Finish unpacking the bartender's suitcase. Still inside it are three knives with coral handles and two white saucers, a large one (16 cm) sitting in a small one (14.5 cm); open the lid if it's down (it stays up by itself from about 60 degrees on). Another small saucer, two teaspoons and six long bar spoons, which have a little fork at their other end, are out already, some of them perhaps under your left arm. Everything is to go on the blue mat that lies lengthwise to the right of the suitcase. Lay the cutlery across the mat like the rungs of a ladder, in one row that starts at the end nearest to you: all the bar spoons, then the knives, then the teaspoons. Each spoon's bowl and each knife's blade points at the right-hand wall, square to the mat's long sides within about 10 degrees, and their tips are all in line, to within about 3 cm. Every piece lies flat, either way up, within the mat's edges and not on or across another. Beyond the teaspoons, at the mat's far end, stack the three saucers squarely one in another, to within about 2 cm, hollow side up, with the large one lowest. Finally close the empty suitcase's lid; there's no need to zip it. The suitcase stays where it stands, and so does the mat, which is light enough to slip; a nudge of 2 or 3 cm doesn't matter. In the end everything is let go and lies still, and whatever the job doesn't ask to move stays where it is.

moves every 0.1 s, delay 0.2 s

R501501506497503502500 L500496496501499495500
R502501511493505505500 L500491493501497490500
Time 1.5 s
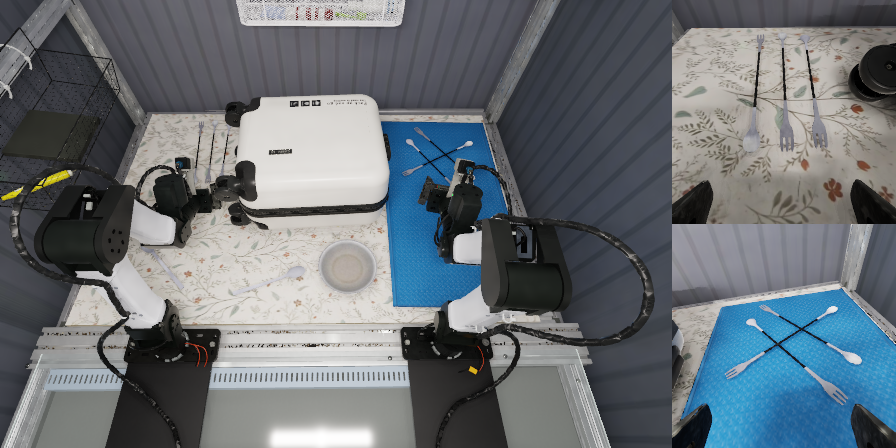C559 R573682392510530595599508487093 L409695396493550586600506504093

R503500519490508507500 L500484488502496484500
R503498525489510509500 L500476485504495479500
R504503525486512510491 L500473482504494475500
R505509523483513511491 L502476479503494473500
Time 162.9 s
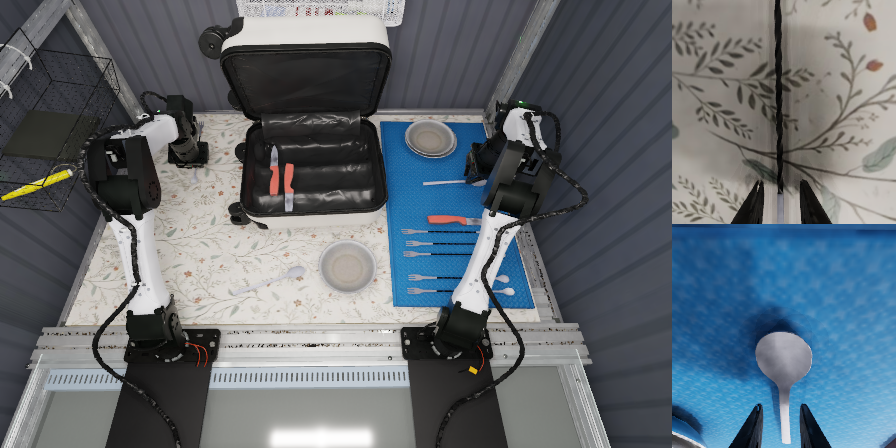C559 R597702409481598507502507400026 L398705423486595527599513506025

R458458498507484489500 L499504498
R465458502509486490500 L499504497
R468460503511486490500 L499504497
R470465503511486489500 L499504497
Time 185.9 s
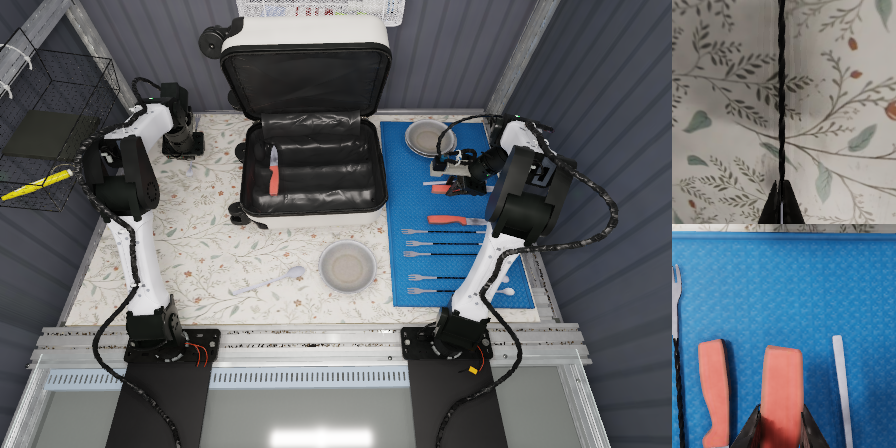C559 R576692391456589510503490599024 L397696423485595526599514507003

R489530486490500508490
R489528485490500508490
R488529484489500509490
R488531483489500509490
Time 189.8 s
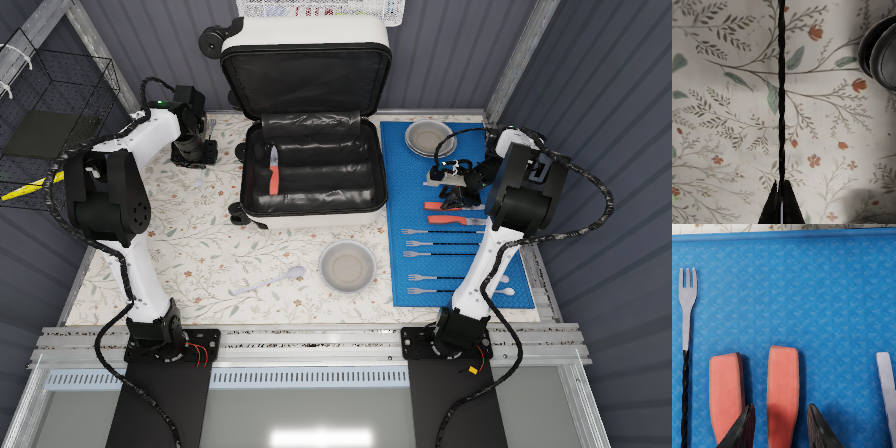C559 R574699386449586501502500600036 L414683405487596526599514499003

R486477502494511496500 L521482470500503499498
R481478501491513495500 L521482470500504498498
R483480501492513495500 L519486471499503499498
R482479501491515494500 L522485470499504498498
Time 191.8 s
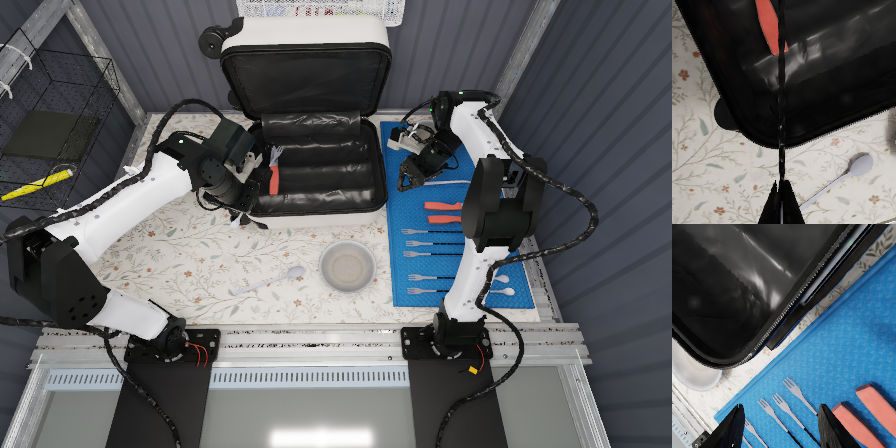C559 R543676382461592495569533565050 L453668362510596527592501461003

R482484499498517495500 L524503470495506495498
R480483498498518495500 L527502468495506494498
R479482497498519495500 L527503467495505494498
R481484498499517495500 L524503471496504495498
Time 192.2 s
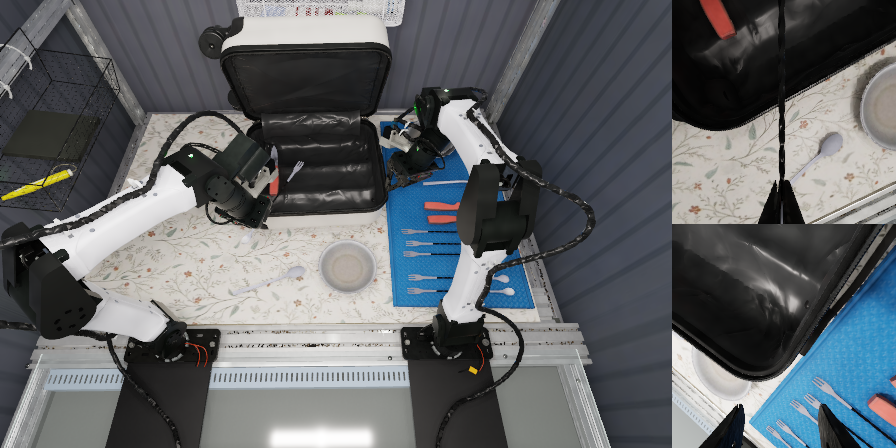C559 R536673380463593494579535550050 L461668353517596523588496453003

R479483496499518495500 L526502470496504495498
R478483495498520495500 L528502471497504495498
R482485497500517496500 L523501476497503495498
R479485495499519496500 L524502475497503495498
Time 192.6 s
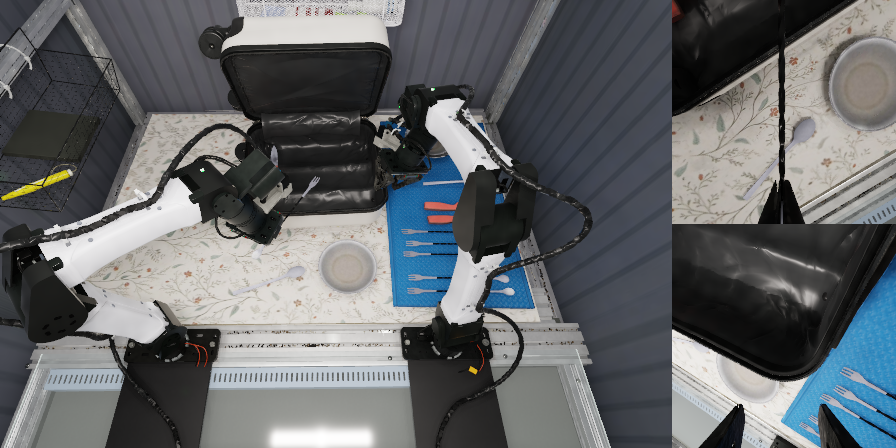C559 R530670376465594493588535533050 L469669344521596518584492447003

R476484493498521496500 L525501474498502495498
R471485489497524495500 L527502473498502495498
R468485487497525495500 L527502473498503495498
R470487485497527495500 L516502485499500497498
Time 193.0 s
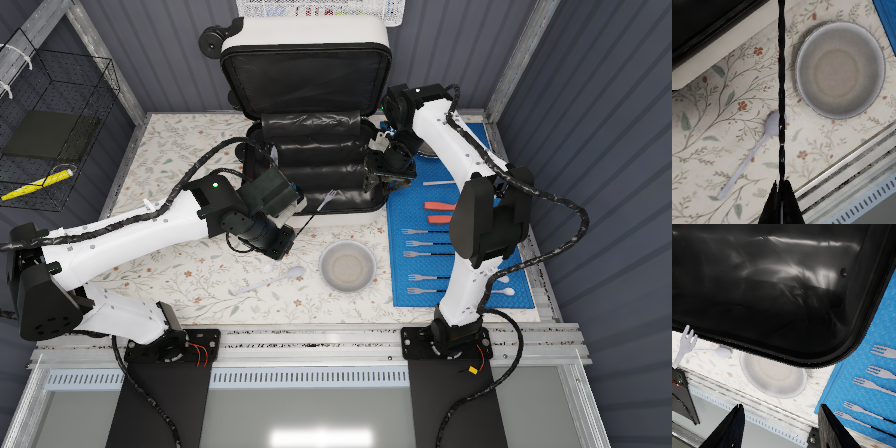C559 R523667371468594491593533514050 L477670335525596515581488442003

R471489486497529495500 L508502493
R471492486497530495500 L503503499
R471496485496530495500 L501503500
R472500485496529495500 L501503500
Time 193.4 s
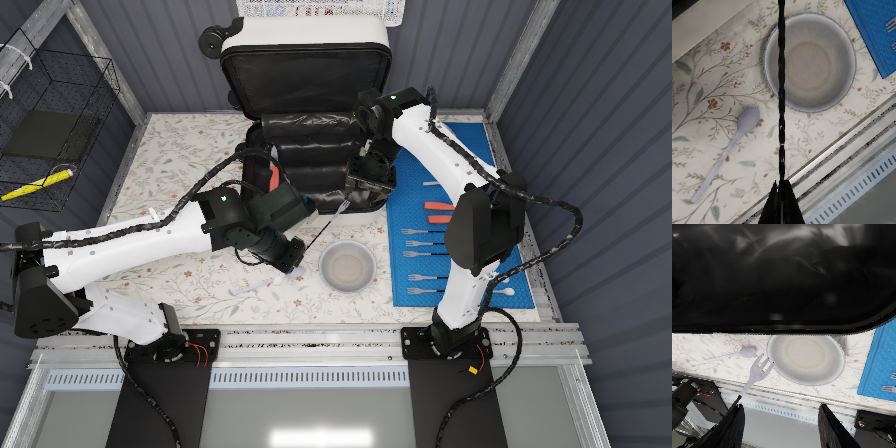C559 R513665364471595489595528489050 L482669330529595514579485440003

R474502486497529495500 L501503500
R477504490498527496500 L501503500
R479503493499525497500 L500503500
R485505500502518498500 L500503500
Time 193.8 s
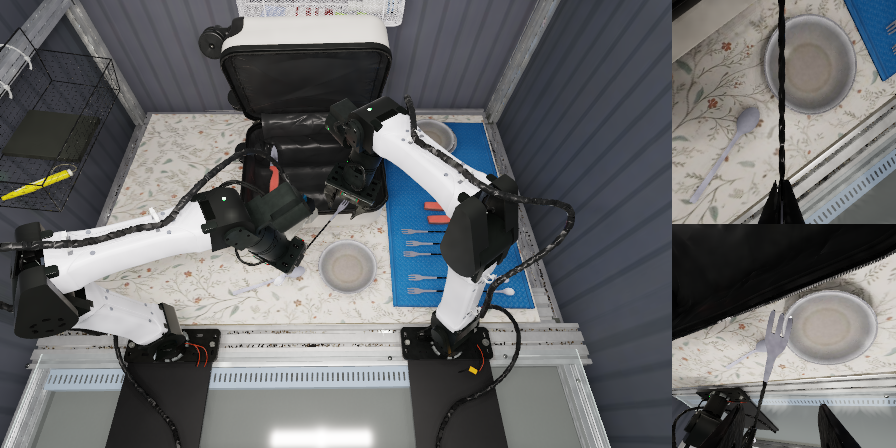C559 R504665355475596487591519462050 L482669330529595514579484441003

R489508505505511499500 L500502500
R492512508506506500500
R491512510507502501500
R490511510508500502500
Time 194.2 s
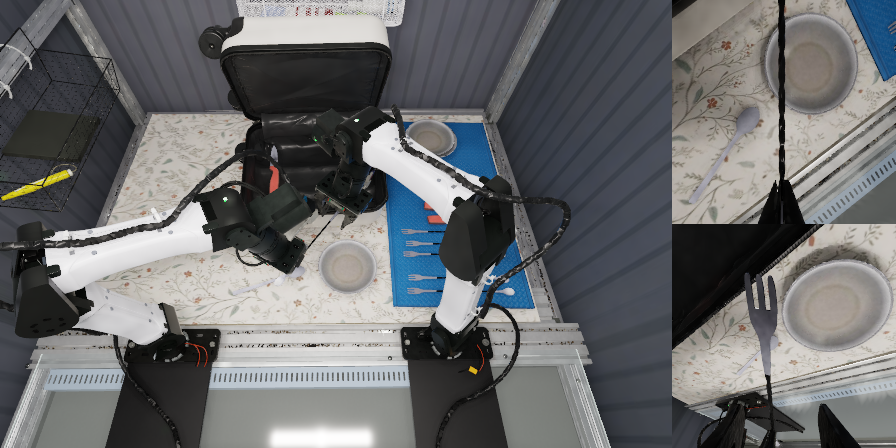C559 R501668352476596486584513447050 L482670330529595514579485441003

R490508510508499502500
R491508509508499502500
R491507509508499502500
R491508509508499501500
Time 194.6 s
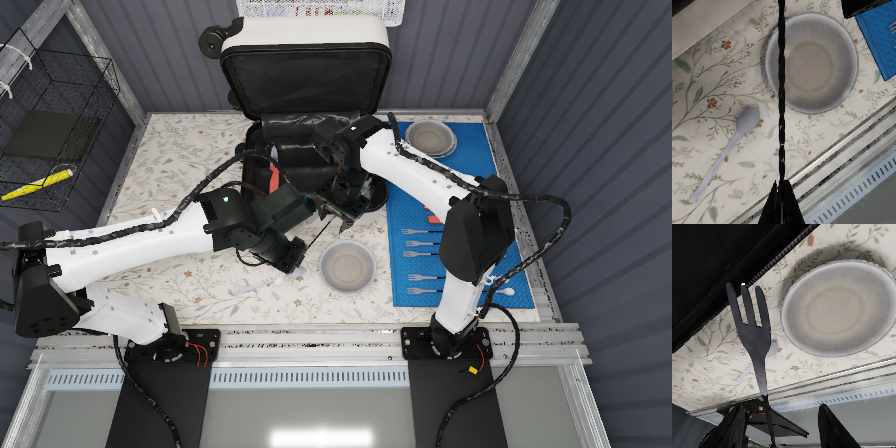C559 R500671352476596486583512445050 L482670330528595514579485441003

R491505509508499502500
R492503509508499502500
R493503509508499501500
R494501509508499501484
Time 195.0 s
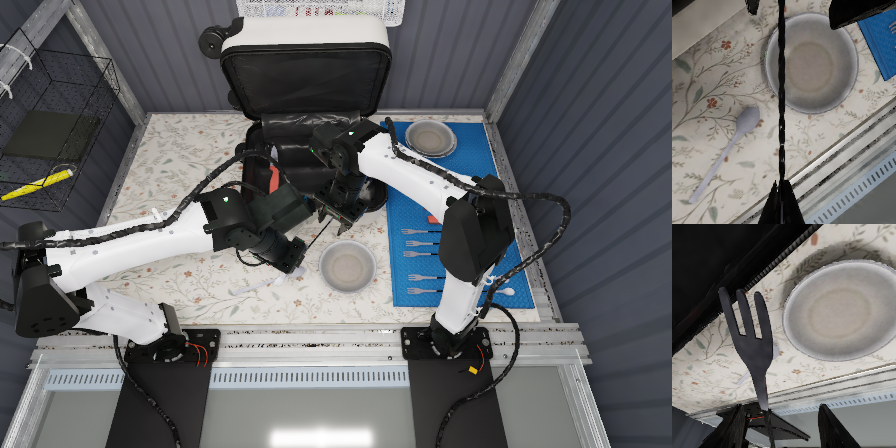C559 R500674352476596486582513445050 L482670330528595514579485441003

R494500509508499501484
R495500509507499501491
R495499508507498501500
R495499508507498501500
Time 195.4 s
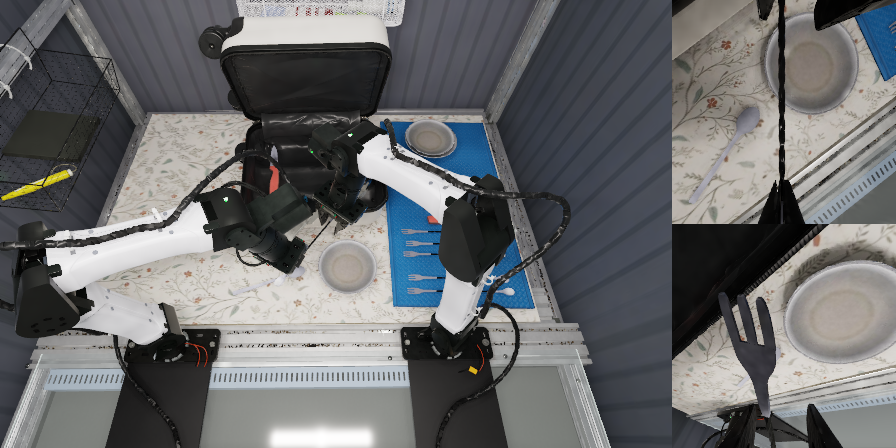C559 R499674352476596487582513444035 L482670330528595514579485441003

R496499507506499501500
R497499505505499501488
R498499503503499501488
R499499502501499500493
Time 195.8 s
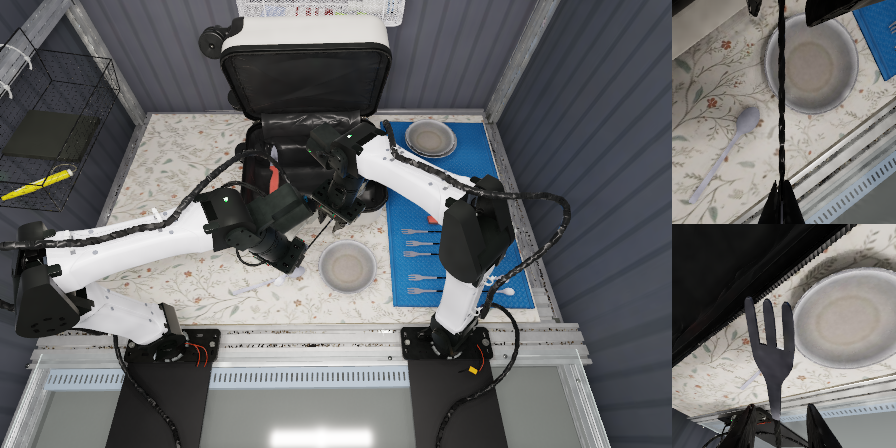C559 R498675353476597491582516446032 L482670330528595514579485441003

hold
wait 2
R500500500500500500492
R500500500500500500492
R500500500499500500495
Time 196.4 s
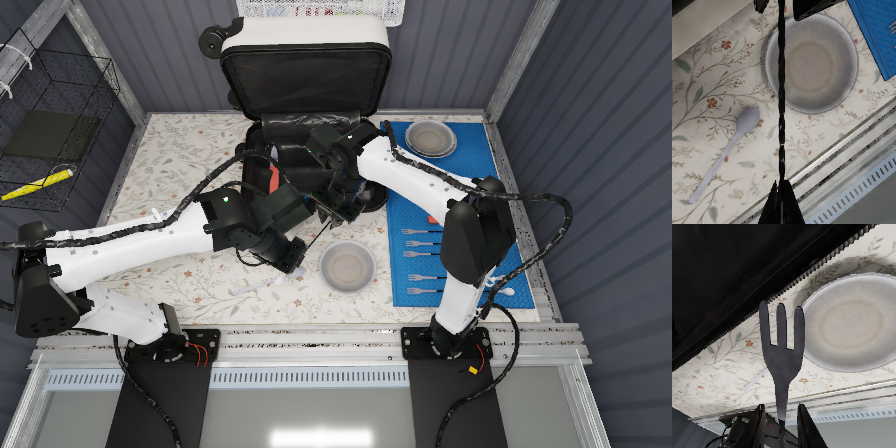C559 R498674354475597493583517446021 L482670330528595514579485441003

hold
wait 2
R500500500500500500495
R499500500500500500495
hold
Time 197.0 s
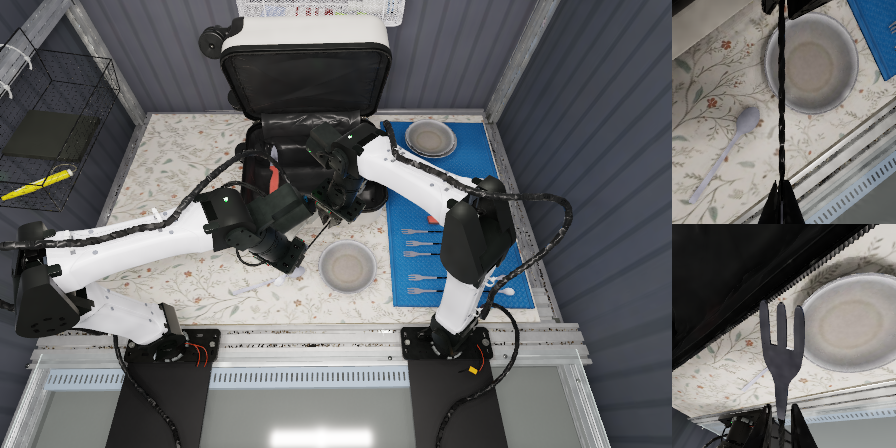C559 R498674354475597493583517447013 L482670330528595514579485441003

hold
hold
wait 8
R500501500499500500492
R500501500499500500492
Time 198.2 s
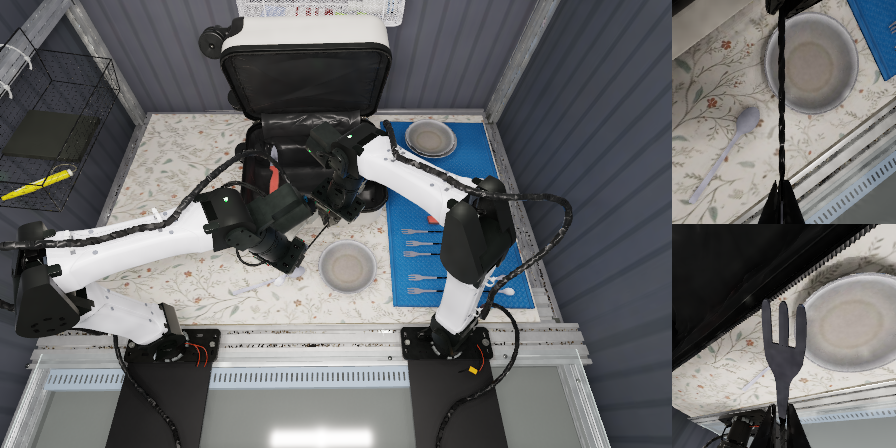C559 R498674354475597493583517447009 L482670330528595514579485441003

hold
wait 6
L501500500500500499520
L501500500500500499520
L501500500500500499515
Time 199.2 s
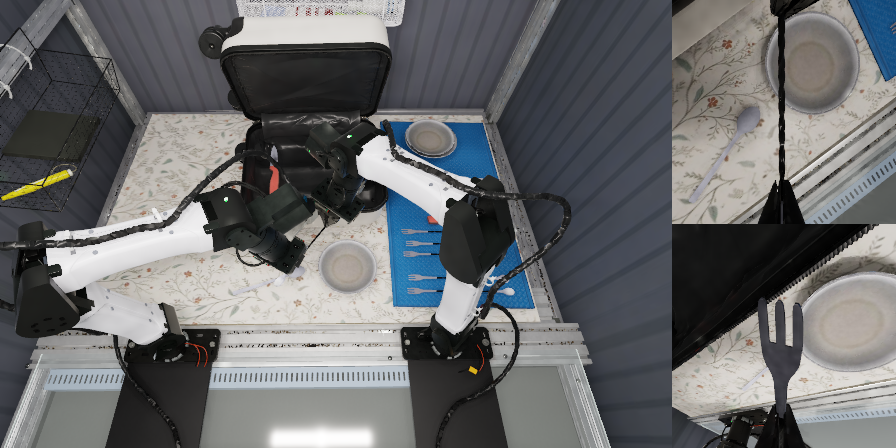C559 R498674354475597492583517447004 L482670330528595514580485442005

hold
hold
hold
L498497497
L495494494
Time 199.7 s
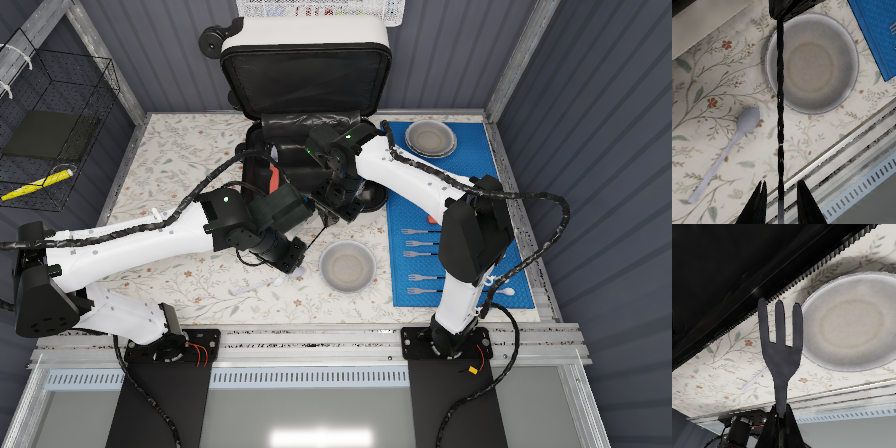C559 R498675354476597492583516447004 L482670330528595514580485442021

L490489489
L486485485
R506499500502495500497 L482482487499498500500
R512500500503489500497 L481481490499496499500
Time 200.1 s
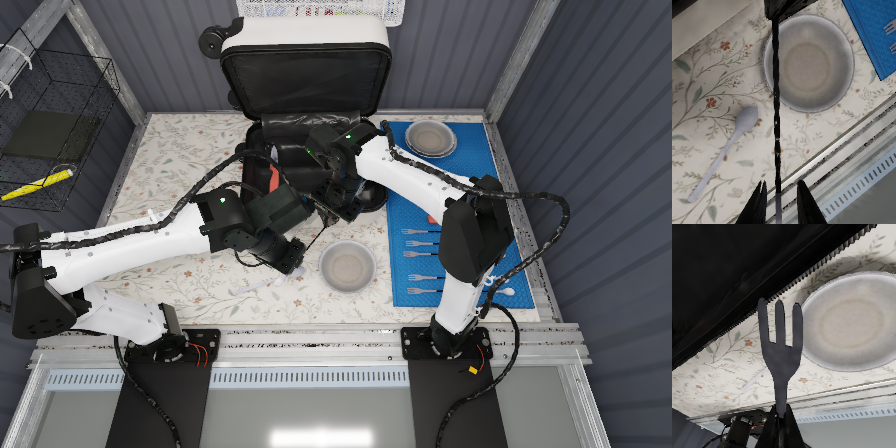C559 R498675354476597492583516447004 L481668329530594514579484441021

R520501500504483499497 L480480499499492497500
R528501500505479499497 L480479505499490495500
R533501499505475498497 L480478513498487492500
R535500498506472498497 L481477518498485491500
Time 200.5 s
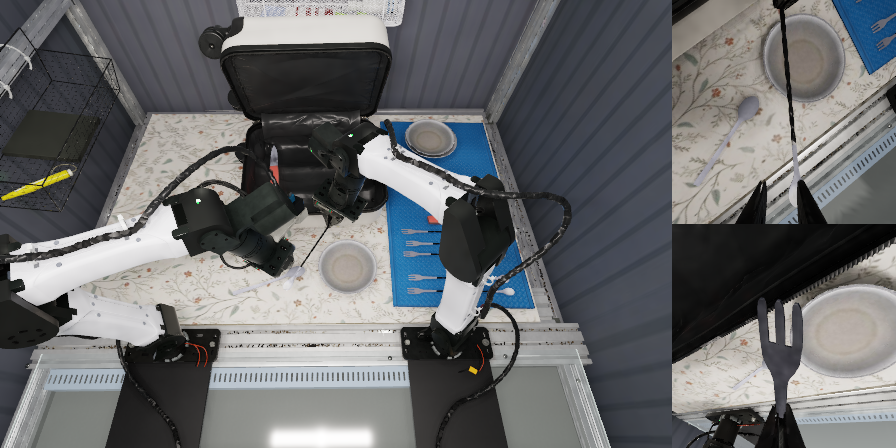C559 R500675354476597491588518456004 L477662327533593515579482442021

R536501498507470498497 L482477522499485489515
R538503497507470497497 L484476524499485488515
R540503498507469496497 L484475527499485486522
R540503498508469495497 L487474529500485485515
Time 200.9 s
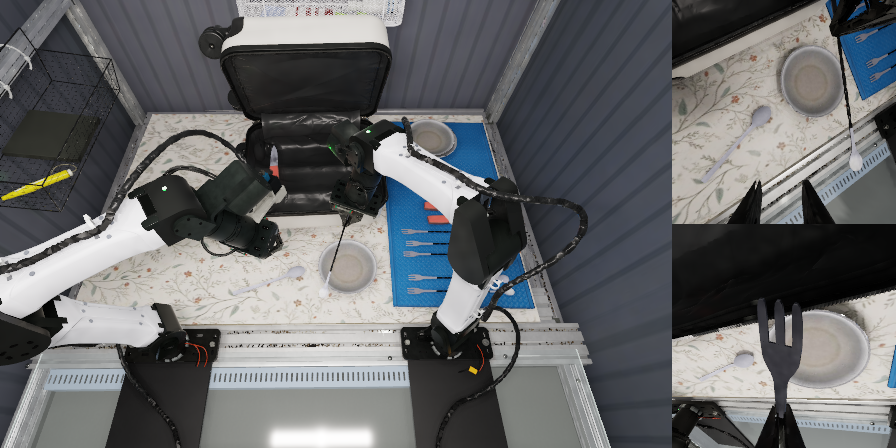C559 R509675355478597490596519480004 L471655334539590521585474454032

R540503498507469495497 L488473531501485484522
R540504497507469495497 L490471533502486483515
R540503497507469494497 L490470535503485482523
R540504496506469494497 L491469536503486482515
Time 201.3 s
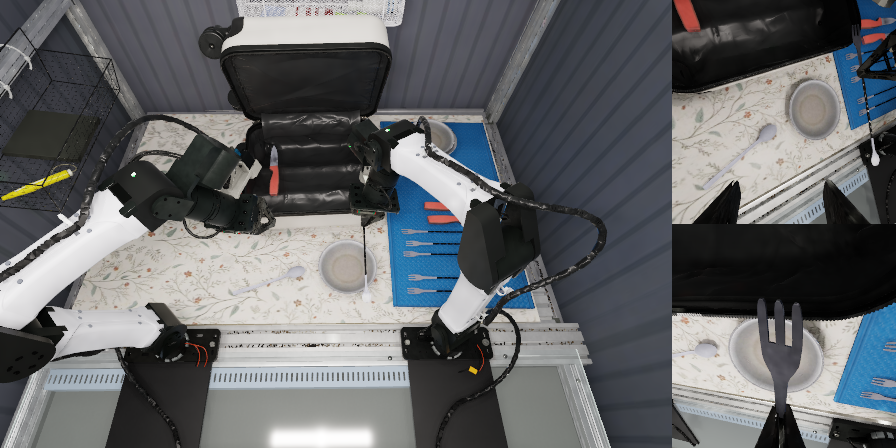C559 R519676355482598491598518508004 L464649343545585528588463469060

R539504496506469494497 L491468536504486481522
R539505495505470493497 L491467538504486481515
R529504495503478494497 L496476527503491486508
R528504494503478494497 L496477528503491486500
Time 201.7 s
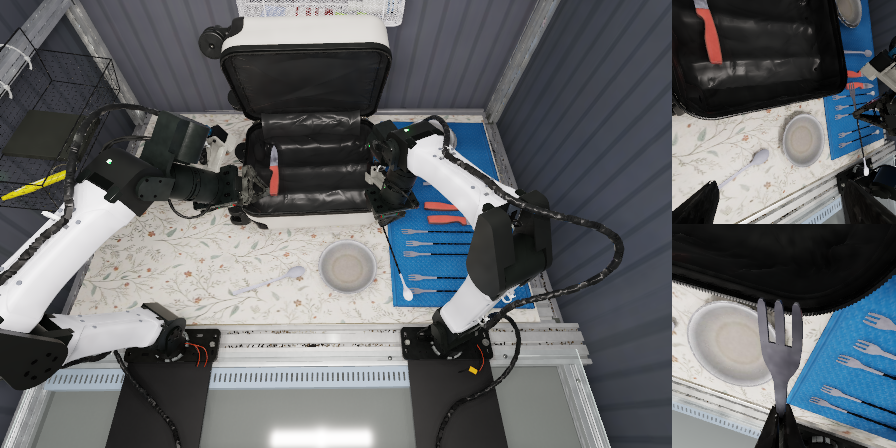C559 R529676355487599493592514536004 L459642354551577539586451484088

R530505493502476494497 L494476531503490485500
R526505493502481494497 L494479527503491487500
R527506492501480494497 L493476530504490486500
R528508491501478493497 L493474532504489485500
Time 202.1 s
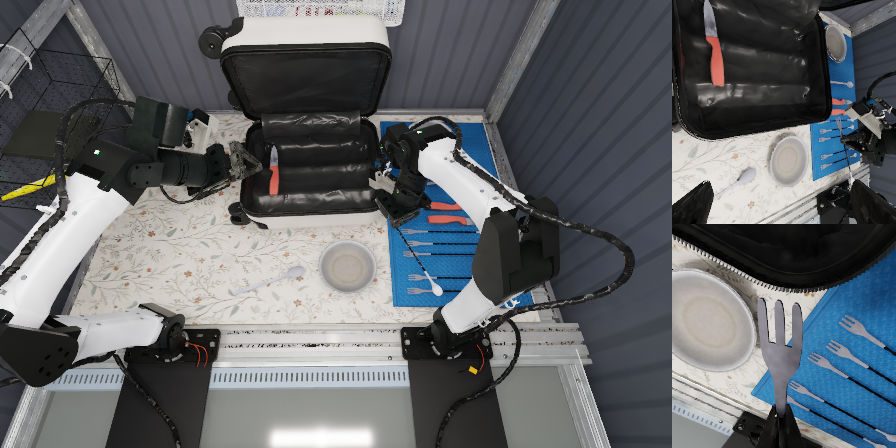C559 R537677355492599494583510555004 L455637362555570546581441493092

R525507491500482494497 L493477528504491487500
R526509491501480494497 L492474531504490486500
R527510490501477493497 L491473533504490485500
R524510491500482494497 L492475529504491487500
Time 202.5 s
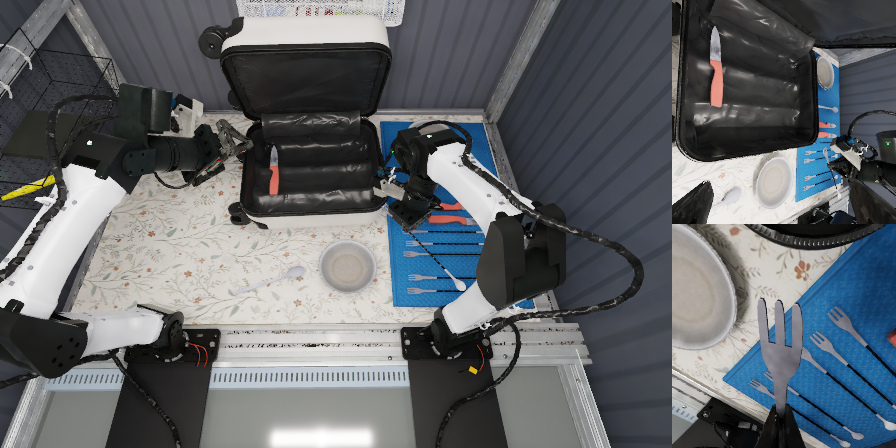C559 R543679353496600494572507570004 L451633370556564553575433501092

R524511492500480493497 L490474531505490487500
R526513492501478493497 L489473533505490485500
R522512492500482493497 L491475528505492488500
R524513491500480493497 L489474532504491487500
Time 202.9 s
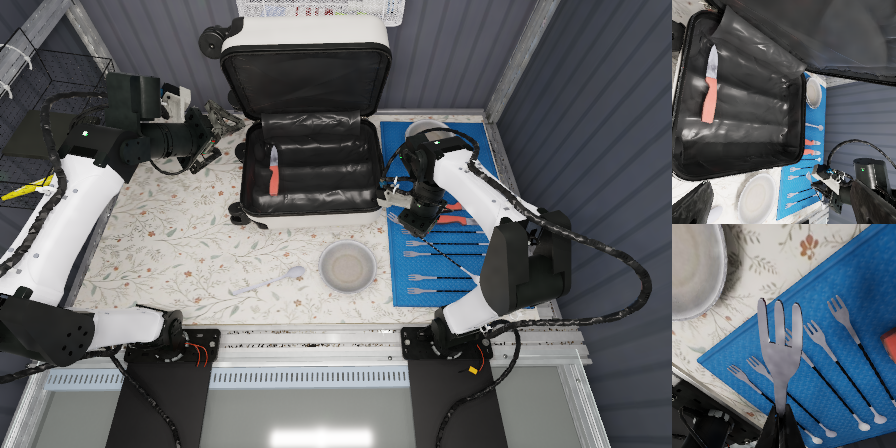C559 R549681350501600494557505582004 L448629378557557559567426508092

R524515492501478492497 L489472533504490485500
R521514492500482493497 L490474528505491488500
R522514492500480493497 L488475531504490487500
R524516494501478493497 L487473533504489486500
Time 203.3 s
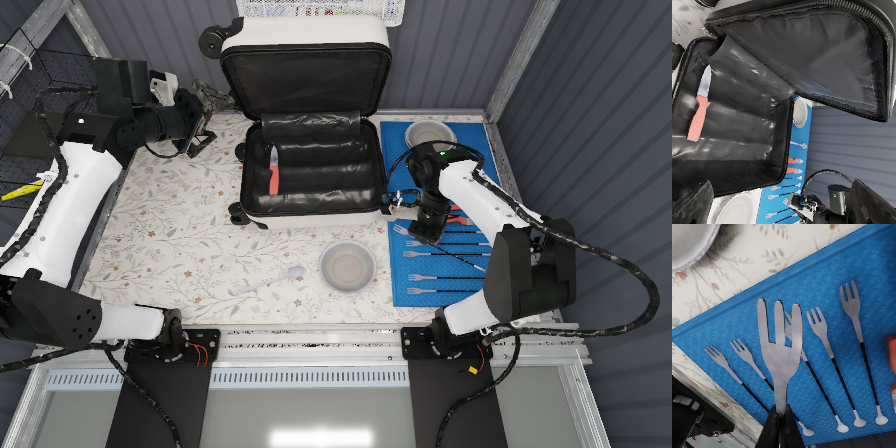C559 R554685347507600494541503591004 L444624387555551566558419514092

R527522491500475492497 L483470542504487484500
R527523491500473491497 L482471544503487484500
R523524494501475491497 L484473544502487484500
R521525496501477492497 L484474544502487484500
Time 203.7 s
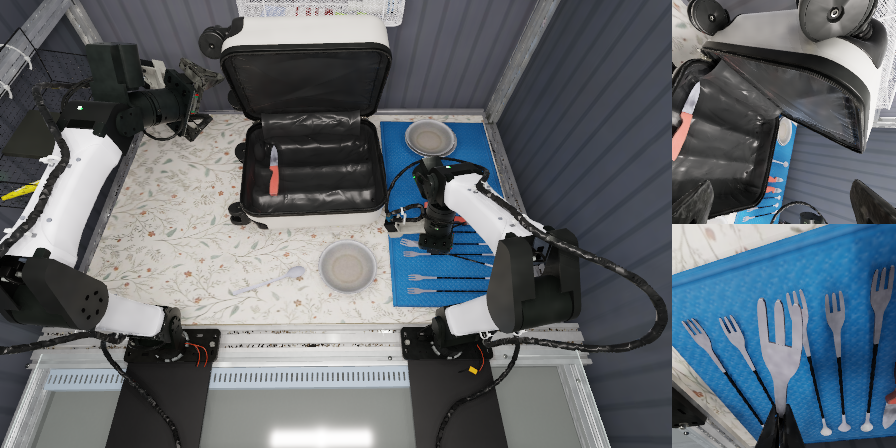C559 R560691344512599496521502598004 L439620396553545572546413520092

R516517499501484494497 L489480531502490488500
R511517502501490495497 L489483529502490489500
R507517503502495496497 L490485528502490491500
R507520499501498496497 L489485531502490491500
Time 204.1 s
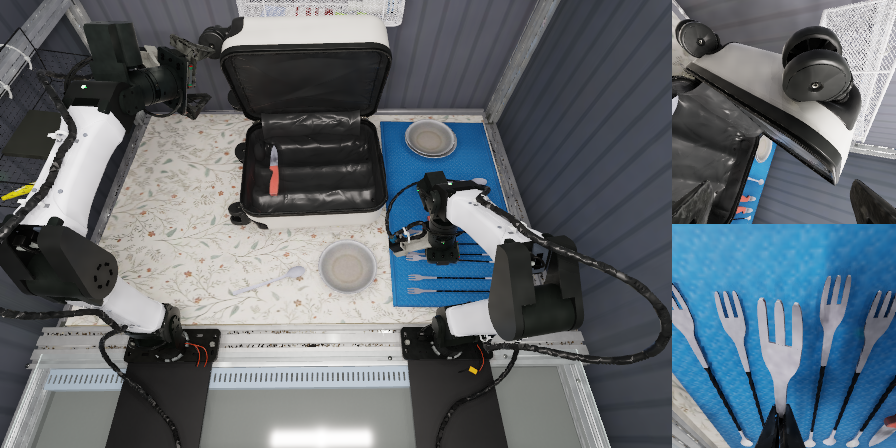C559 R564697342516599498501501600004 L436616407550540577532409526092

R506516497499499496497 L490488524502492493500
R506513498499499496497 L491490520502493494500
R506511498499500497497 L492490518503493495500
R506511496499500497497 L493489519503494495500
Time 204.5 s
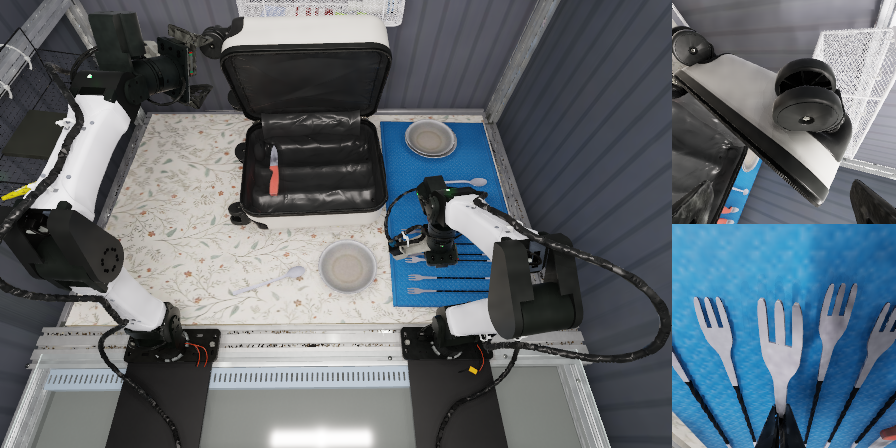C559 R564701343516599501498499600004 L435615414547538579524408530092

R506511494498500496497 L493491518503494496500
R506510494498500496497 L494492517503495496500
R506510494497500496497 L494491516503495496500
R507510494497501496497 L495490516504495496500
